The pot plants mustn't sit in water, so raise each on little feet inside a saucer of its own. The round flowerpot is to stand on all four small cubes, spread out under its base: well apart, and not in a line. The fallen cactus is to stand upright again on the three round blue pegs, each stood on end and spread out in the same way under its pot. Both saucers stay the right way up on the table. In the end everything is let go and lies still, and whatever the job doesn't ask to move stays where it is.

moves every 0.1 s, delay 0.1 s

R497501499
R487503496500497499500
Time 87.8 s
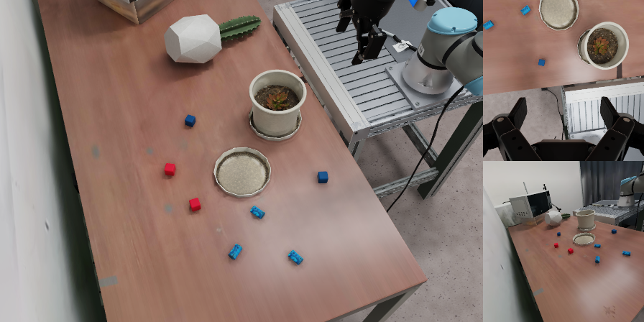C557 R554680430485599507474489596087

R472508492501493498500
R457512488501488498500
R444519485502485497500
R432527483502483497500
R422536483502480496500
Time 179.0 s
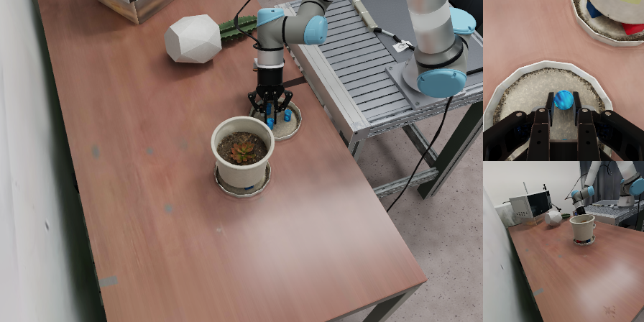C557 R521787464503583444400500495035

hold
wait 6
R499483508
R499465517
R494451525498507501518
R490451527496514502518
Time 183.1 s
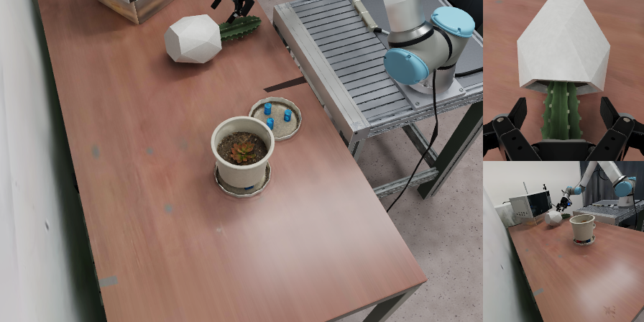C557 R480764555438562453439500580087

R497513497
R497513497
R496514497
R496513497
R495513497
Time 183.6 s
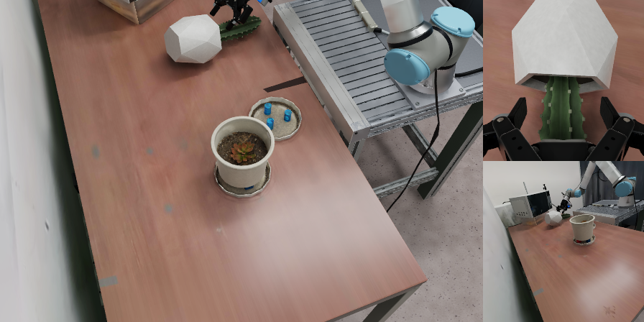C557 R478771554438562453439500580087

R495513497
R495513498
R496513497
R496512498
R496511498
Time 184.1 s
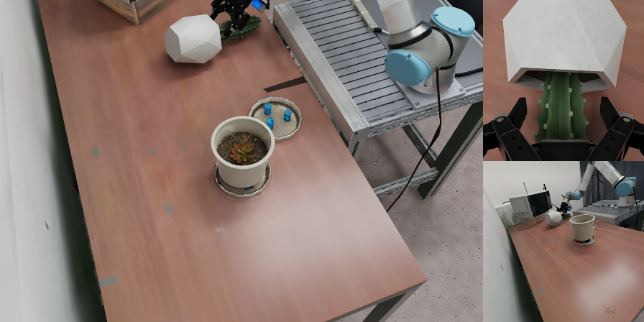C557 R476776552438562453439500580087

R497508499
R498506499
R499503500500501500460
R499501500500501500460
R500500500500500500460
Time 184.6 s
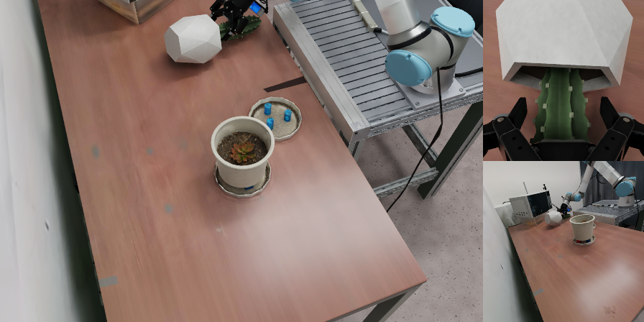C557 R475779552437562453440500580072

R500501499500500500460
R500501500500500500460
R500501500500500500460
R501501500500500499460
hold
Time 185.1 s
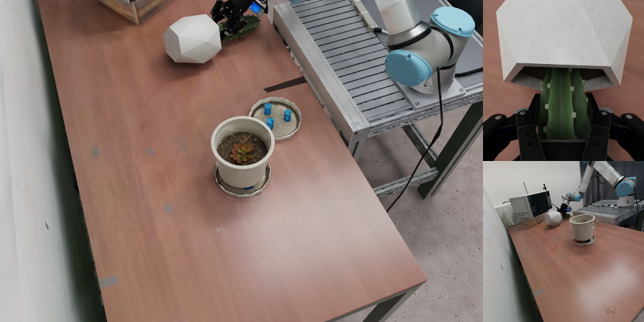C557 R475779552437562453440500580057

hold
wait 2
R500498500
R500495500
R500488500
R500482500
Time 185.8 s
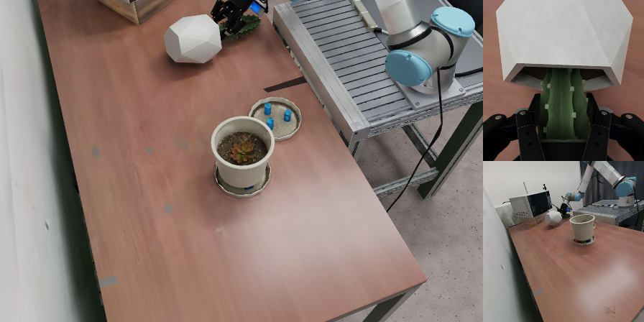C557 R475778551438563453440501580057

R500477500
R499476500
R500480501504500495490
R500485500508500489490
R501485499512500484490
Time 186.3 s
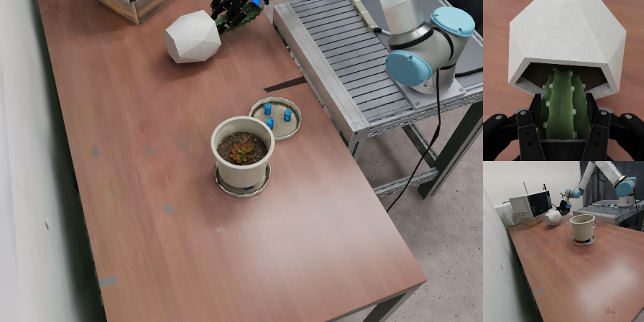C557 R476770551442569455440501580056

R501482498512500484490
R503479497511500484490
R503479495511500485490
R504482493511500484490
R505485492512500484490
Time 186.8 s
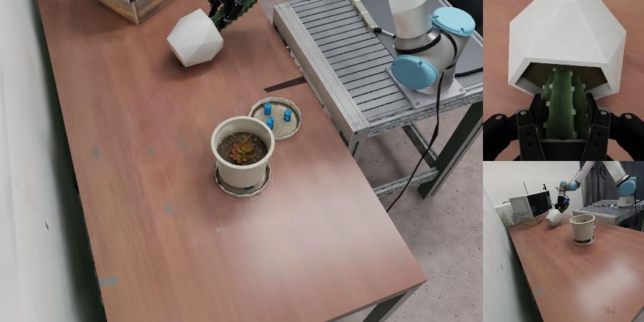C557 R478764549461586468440503580056

R506483491511500484490
R506478489511500485490
R507476488511500485490
R508477487512500484490
R509480485512500484490
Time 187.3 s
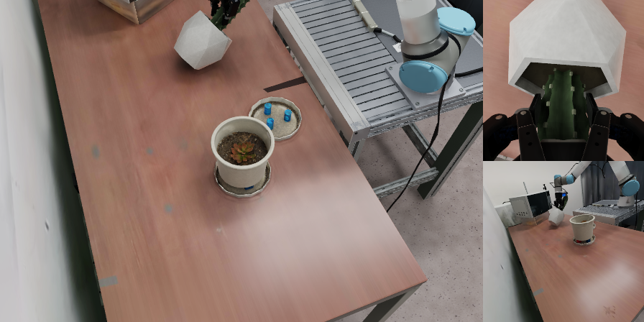C557 R482756544489598486441505580056

R509481483512500484490
R508485485509500487490
R507487487508500490490
R506490489506501491490
R505492490506501493490
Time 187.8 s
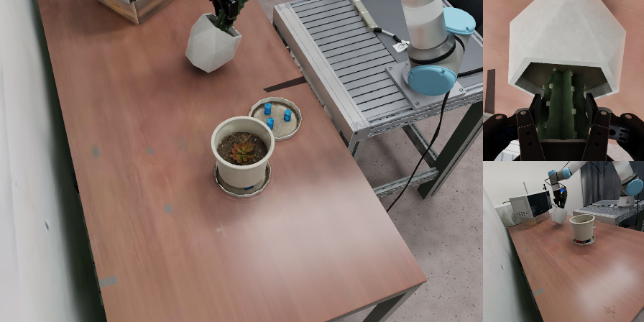C557 R487751537510600500442505581056

R504492491505500493490
R506494489506500493490
R507493488506500492490
R506494489506500493490
R506494490505500493490
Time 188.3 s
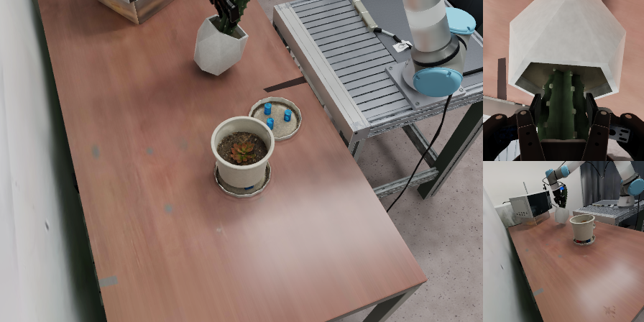C557 R490748532522597509442506582056

R506494488505500493490
R507494488506501492490
R506494488506500493490
R504495492504500495490
R508478485506500492490
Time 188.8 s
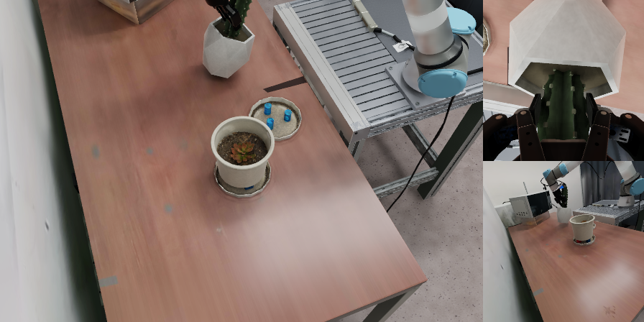C557 R493746527532593516443506582056

R513461478508500487490
R509466481507500490490
R503486493503500496490
hold
hold
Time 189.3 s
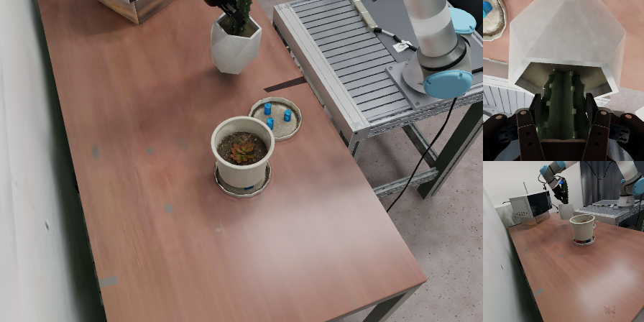C557 R496736521543587523444506582056

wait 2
R505501483501500499490
R520506441502500494490
R544509393505500489490
R565508369508500486490
R572504382510500486490
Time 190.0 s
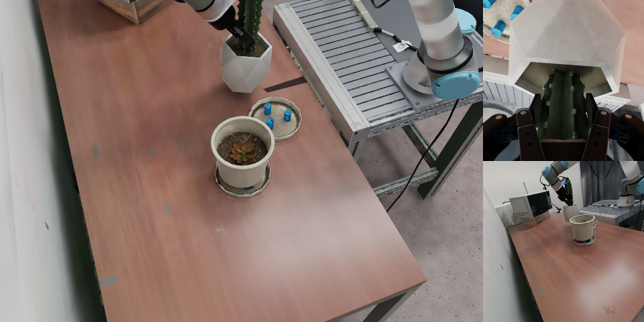C557 R506739496551582526444508583056

R556500421508500490490
R528498465505500496490
R507499492
R500499500
hold
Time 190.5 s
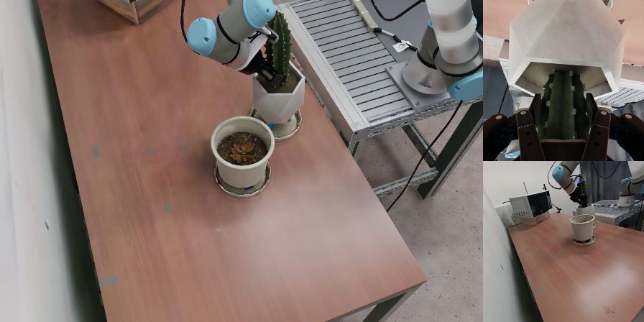C557 R524740470559573534445506583056

hold
R500500499
R500501499
R500502499
R500503500
R501503500
R501503500
R500503500
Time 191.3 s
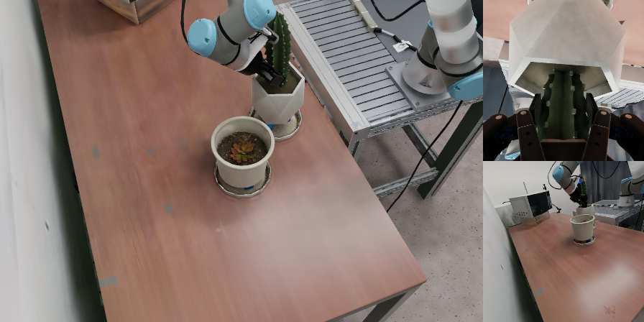C557 R524740470559574534445506583056

R500502500
R500503500
R500503500
R500503500
R500503500
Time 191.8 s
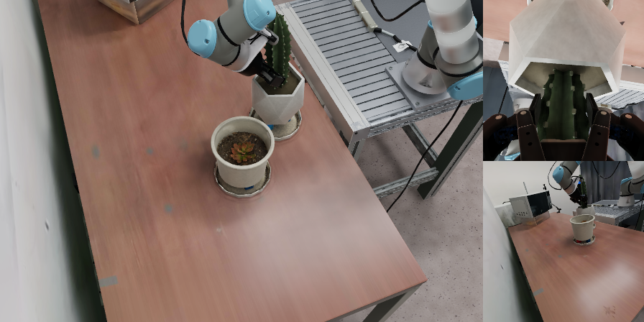C557 R523741470559574534445506583056

R501503500
R501503500
R501503500
R500502500
R500503500
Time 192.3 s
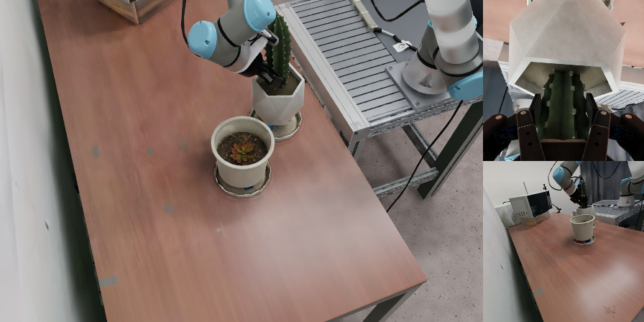C557 R524742470559574534445506583056

R500503500
R500503500
R500503500
R500503500
R500503500
R501503500
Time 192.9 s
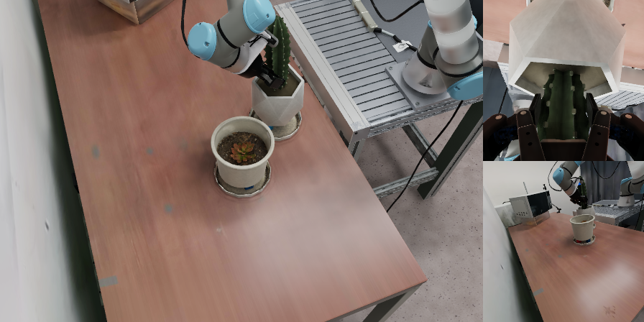C557 R523743470559573534445506583056

R501503500
R501502500
R500500500
hold
R500499500
hold
R500499500500500500531
R499499500500500500531
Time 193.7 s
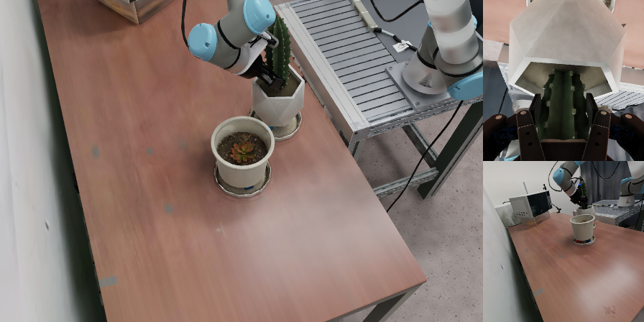C557 R524743470559573534445506583056

R499499500500500500531
R499500500500500500525
R500501500500500500513
hold
hold
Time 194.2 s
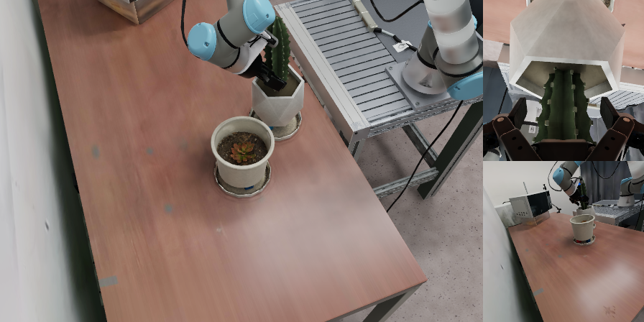C557 R523743470559573534445506583087

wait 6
R496495497
R492490495
R481476489
R474467485
R468461482
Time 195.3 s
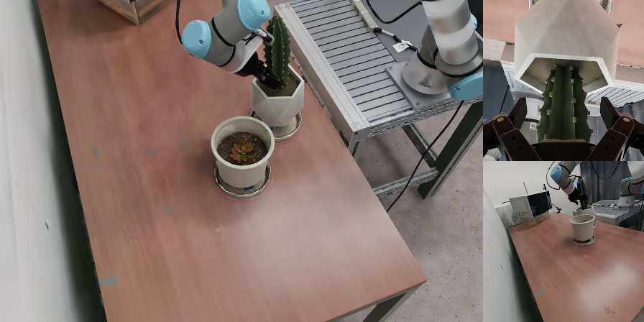C557 R519738468559573534445506583087

R470463482
R481476489
R492490495
hold
hold
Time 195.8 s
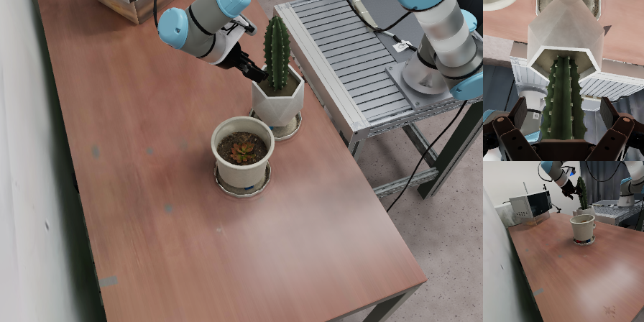C557 R510726463559573534445506583087

hold
hold
hold
hold
hold
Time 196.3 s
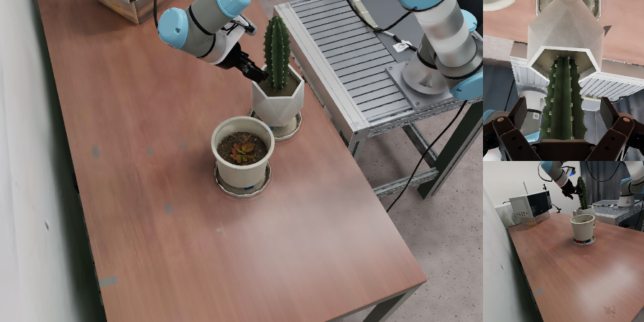C557 R510727463559573534445506583087

hold
hold
hold
hold
hold
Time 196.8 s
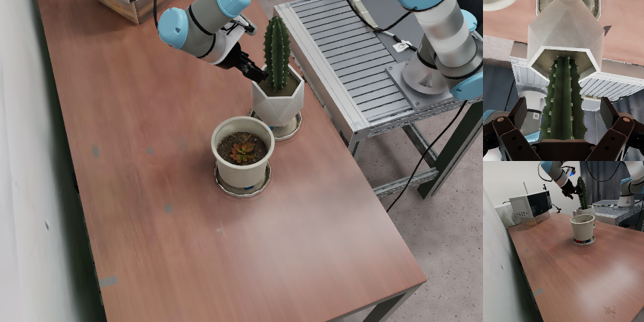C557 R510726463559573534445506583087

done
